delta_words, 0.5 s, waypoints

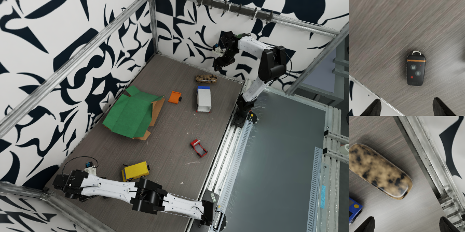R 297 814 834, -15 97 21, 83 1 56, 74. L -343 857 103, -8 100 2, 93 7 35, 63. Camera 944, 0 87 50, 100 0 0

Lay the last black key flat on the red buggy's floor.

R tipaway 0 open 1 L right 15 down 2 near 5 tipnear 1 cw 1 tipright 4 close 1
